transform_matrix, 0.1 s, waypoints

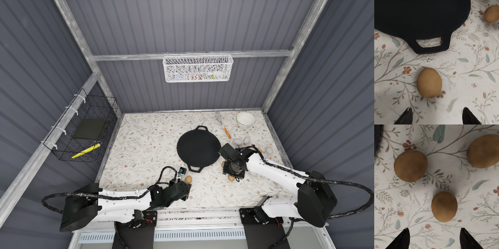R 195 -187 81, 17 -5 -98, -34 -94 -1, 54. L 146 61 71, 57 -44 -69, -46 -87 17, 55. Camera -132 45 890, 64 0 -77, -2 -100 -2
right matrix: 0.926 -0.336 0.170 0.195 -0.333 -0.942 -0.049 -0.187 0.176 -0.011 -0.984 0.081; gripper: 0.054
left matrix: 0.675 -0.463 0.574 0.146 -0.220 -0.869 -0.443 0.061 0.704 0.173 -0.689 0.071; gripper: 0.055

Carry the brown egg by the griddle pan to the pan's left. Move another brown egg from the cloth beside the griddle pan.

right matrix: 0.934 -0.326 0.143 0.186 -0.319 -0.945 -0.072 -0.197 0.159 0.022 -0.987 0.077; gripper: 0.055
left matrix: 0.672 -0.444 0.593 0.149 -0.216 -0.883 -0.417 0.063 0.708 0.152 -0.689 0.074; gripper: 0.054
